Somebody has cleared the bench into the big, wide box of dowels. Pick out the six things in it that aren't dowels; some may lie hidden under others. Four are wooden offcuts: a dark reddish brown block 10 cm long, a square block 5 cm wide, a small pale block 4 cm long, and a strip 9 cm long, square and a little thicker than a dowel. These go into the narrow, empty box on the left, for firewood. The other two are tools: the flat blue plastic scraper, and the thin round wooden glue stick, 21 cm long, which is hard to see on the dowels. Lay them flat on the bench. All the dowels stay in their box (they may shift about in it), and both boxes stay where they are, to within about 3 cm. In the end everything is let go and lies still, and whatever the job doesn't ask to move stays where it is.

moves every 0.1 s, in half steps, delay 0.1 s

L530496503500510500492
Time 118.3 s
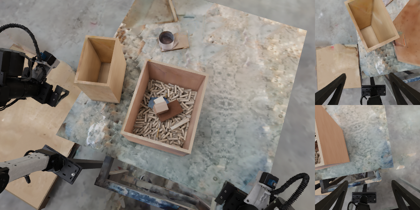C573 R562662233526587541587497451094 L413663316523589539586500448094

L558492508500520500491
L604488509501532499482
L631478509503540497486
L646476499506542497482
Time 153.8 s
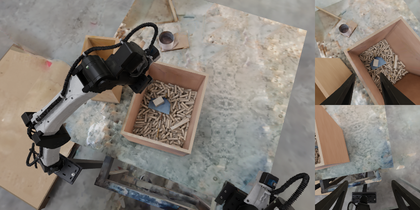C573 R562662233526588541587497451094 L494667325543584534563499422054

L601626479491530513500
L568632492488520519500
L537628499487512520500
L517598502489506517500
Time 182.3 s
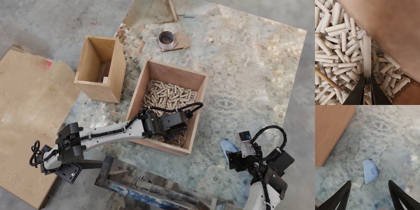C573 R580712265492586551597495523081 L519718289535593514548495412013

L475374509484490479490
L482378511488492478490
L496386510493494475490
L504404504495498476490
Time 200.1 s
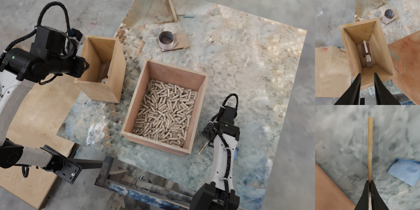C573 R562733282511599506579495439005 L432670340525586544592493461028

R509532505504506504495
R506526500502504504495
R504518498
R506512500
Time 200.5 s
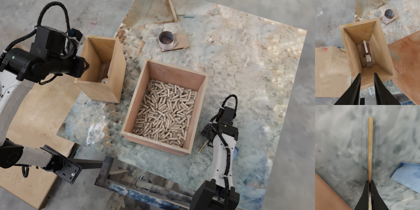C573 R562736283511599508578496438005 L432670340525586544592493461028

R506510500
R504510498500504503516
R506510497500504503516
R506508497500504503513
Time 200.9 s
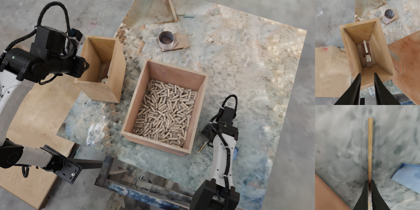C573 R563736284511599508578497438013 L432670340525586544592493461028

R504506498
R501504499
hold
R497490500501498501500
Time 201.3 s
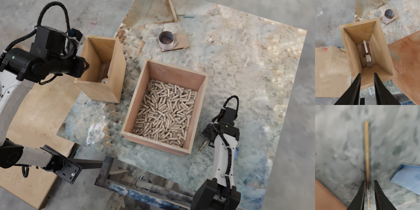C573 R563737283510599508577497436020 L432670340525586543592493461028

R497478500
R497454497507496501500
R497432494510494501500
R499392486514492499500
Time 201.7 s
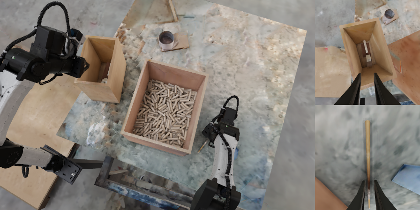C573 R563737284508599508577499436020 L432670340525586543592493461028

R500352476518490498500
R502340469520488496540
R500350462518488495540
R497398468511490497540
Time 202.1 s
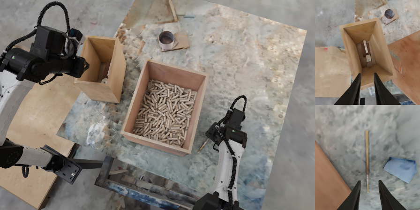C573 R564723282508598516578504437049 L432670340525586543592493461028

R492440473504490498535
R489468482500492500525
R490474485500492500508
R492470488501494499500
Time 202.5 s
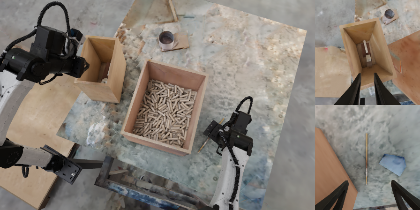C573 R564716280508598519579505439093 L432670340525586543592493461028

R494470489501494499500
R495470490
R497472494
R499478499
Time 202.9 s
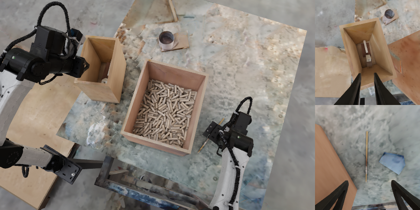C573 R564714279508598518580505441093 L432670340525586543592493461028

R500490500
hold
hold
hold
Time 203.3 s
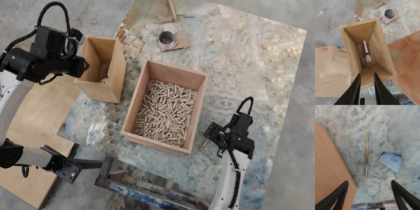C573 R563712278508598519581505441093 L432670340525586543592493461028

hold
hold
hold
hold
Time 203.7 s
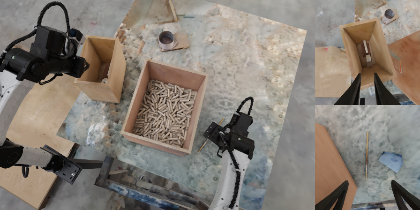C573 R563712278508598519581505441093 L432670340525586543592493461028

hold
hold
hold
hold
